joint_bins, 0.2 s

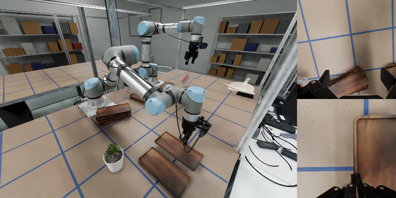R joints 92 -41 61 -111 -90 2, 788 -221 51, 0 0 -100, 0 -100 0, 6. L joints -86 -91 -87 -92 88 12, 505 267 354, -6 -4 -100, -12 -99 5, 87. Camera 958 -691 592, -61 62 -50, 72 70 0

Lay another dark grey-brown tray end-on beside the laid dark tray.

128 128 128 128 128 128 1 128 128 128 128 128 128 255
